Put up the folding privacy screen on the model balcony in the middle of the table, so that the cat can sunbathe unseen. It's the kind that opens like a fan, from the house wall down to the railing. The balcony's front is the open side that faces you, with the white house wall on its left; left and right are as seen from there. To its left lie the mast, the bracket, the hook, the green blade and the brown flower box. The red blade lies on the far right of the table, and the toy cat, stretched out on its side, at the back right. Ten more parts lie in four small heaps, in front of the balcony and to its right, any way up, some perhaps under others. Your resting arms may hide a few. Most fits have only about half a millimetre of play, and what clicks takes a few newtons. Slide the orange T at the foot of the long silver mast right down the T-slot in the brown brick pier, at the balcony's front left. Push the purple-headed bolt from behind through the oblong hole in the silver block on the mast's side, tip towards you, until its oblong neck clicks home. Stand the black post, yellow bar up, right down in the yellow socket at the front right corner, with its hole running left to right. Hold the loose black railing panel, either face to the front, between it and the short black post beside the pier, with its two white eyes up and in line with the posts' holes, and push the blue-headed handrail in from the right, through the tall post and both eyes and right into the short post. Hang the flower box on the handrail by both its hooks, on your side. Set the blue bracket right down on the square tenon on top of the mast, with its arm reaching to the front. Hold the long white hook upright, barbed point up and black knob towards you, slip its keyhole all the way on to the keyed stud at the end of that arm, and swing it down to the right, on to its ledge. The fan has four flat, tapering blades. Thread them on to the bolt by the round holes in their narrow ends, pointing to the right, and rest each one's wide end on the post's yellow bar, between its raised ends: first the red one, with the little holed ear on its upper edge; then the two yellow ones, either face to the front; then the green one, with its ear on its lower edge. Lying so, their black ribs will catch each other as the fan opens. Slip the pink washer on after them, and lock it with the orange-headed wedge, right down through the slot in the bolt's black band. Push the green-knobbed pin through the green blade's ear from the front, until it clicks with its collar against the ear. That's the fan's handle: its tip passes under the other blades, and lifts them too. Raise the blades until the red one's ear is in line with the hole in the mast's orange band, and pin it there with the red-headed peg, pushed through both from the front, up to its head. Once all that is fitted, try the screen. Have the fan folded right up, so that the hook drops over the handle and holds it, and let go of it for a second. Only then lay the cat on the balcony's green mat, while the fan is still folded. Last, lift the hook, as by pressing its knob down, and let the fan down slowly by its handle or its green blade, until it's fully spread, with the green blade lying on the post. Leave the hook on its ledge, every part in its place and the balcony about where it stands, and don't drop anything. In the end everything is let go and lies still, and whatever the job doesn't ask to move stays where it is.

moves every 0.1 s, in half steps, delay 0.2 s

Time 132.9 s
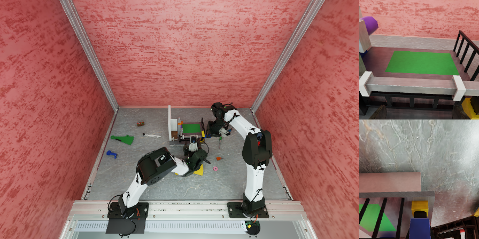C550 R543698377467594499502500400016 L519702373495520598600500505067

R493500502
R494500500
R494500500
R500498500
R506496500
R506498500
R499498502
R493498502503496503490
R490498502
R490498502
R492498501
R492498501
R492498501
R492500501
R492498501
R492498501
R492500501
R499498502502498501490
R504498501500502500490
R506496502
R500496500502500501490
R493496499502498501490
R487496499502496504490
R487496499
R483496498502494504490
R477494499503494505490
R476494497503492505490
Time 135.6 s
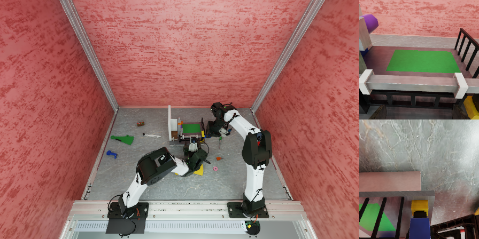C550 R543698377467594499502500400016 L519703373495521598600501505067

R476492497502492507490
R477492496502492507490
R477494496502492507490
R477494496502494507490
R477494496501494508490
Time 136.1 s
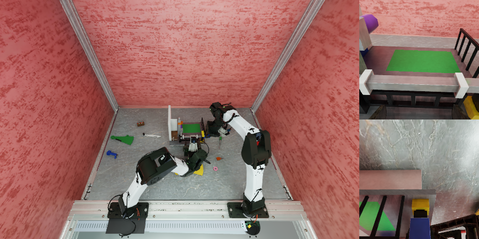C550 R542698377468595500503501400016 L519703373495521598600501505067

R477494496502494507490
R477494496502492507490
R477494496502492507490
R477494496502492507490
R493496499500498503490
R507498501501502498490
R507498501501502498514
R506498500
R504498498
R511496499500502500489
R517496502500504500489
R517496502500504500493
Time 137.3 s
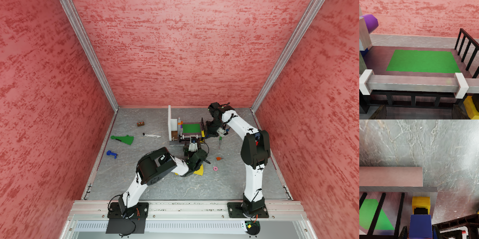C550 R540698377468595500504502400026 L519703373495521598600501505067

R516496500
R513494501
R510492501
R507490501502502501511 L497502500
R503490500502500501511 L494504500500498500500
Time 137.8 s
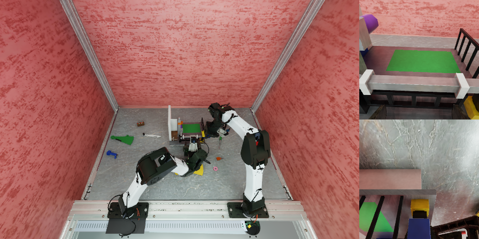C550 R541699377468595500504501400018 L519703373495521598600501505067

R502490494500498500507 L491508479497496500500
R502492489497498500500 L487512460493496502500
R509476487498494499500 L478508433488494505500
R515460489498490499500 L463504417482494508500
R515458492501490498500 L459508435484494510500
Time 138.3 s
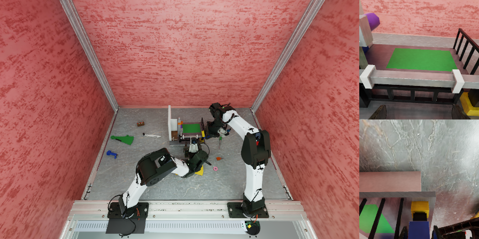C550 R542699377468595499503500400028 L520702370495521598600499505067

R529446509511482499500 L443512437483492514500
R545446515517476496500 L432520435480490520500
R541452517514478496500 L435524446483492520500
R555470516515470492500 L425516456479492518500
R566492510515462489500 L410516466476492519500
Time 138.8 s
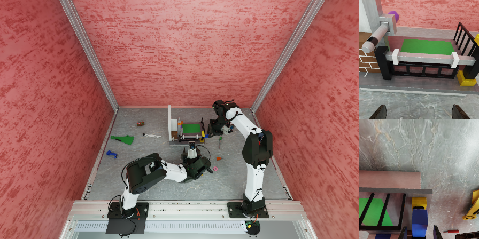C550 R547693378470595499509502400028 L516698357494529596600499506067

R557502505511464491500 L416518475476494519500
R561506506511464488505 L412522495474494517500
R561508503511462488505 L403530514470494519500
R560510502508462488500 L401534520469496521500
R565512501508460488500 L407530528471498518500
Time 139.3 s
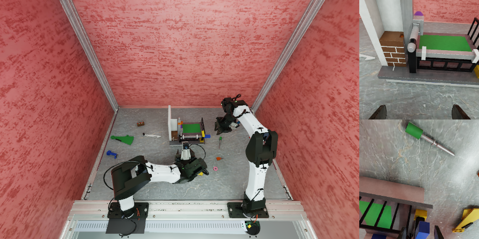C550 R559692381474597502525509404031 L505695353490537592600503509067

R565510501508460488500 L417530531473500513500
R564514500506458487500 L420532534475500510500
R564516497505458488500 L419532533475502507500
R565516496503458487500 L418528530476504506500
R565518493502458489500 L421526529478504504500
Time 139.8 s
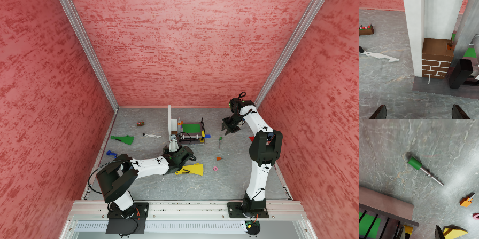C550 R574694382480598503546512412032 L486696363482549586598507517067

R566518491502458489505 L424522532479504503500
R565520490499458489505 L427522535479506503500
R565518490499458489500 L429522536479506500500
R542514491499466492500 L455522522483508501500
R540516490498466493500 L462520525484508500500
